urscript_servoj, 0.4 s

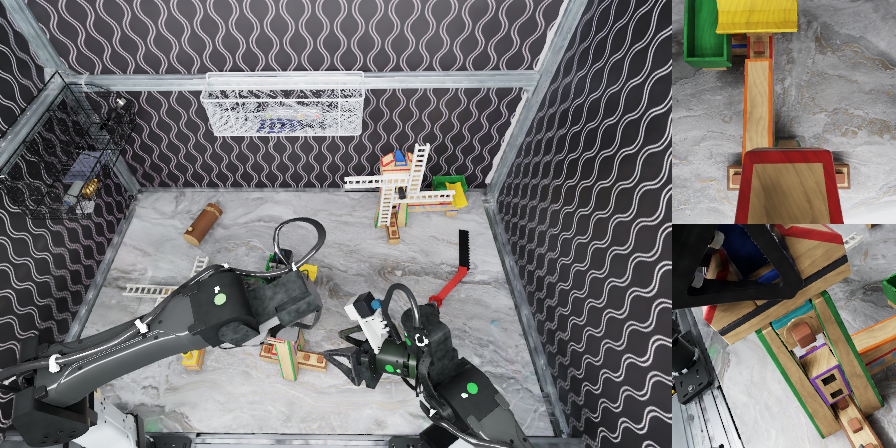R joints 33 34 35 -28 -34 9, 149 -102 236, 31 87 -38, 79 -46 -40, 57. L joints -60 96 101 -77 -24 -51, 206 3 253, 49 -10 -87, -19 -98 0, 31. Camera -101 -108 914, 62 1 -79, 1 -100 -1
servoj([0.5706, 0.5878, 0.6103, -0.4941, -0.5997, 0.1524]) # right
rq_move(101) # right
servoj([-1.0524, 1.6740, 1.7635, -1.3356, -0.4205, -0.8945]) # left
rq_move(171) # left

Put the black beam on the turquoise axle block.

rq_move(99) # right
servoj([-1.0540, 1.6859, 1.7338, -1.3513, -0.4002, -0.8933]) # left
rq_move(255) # left
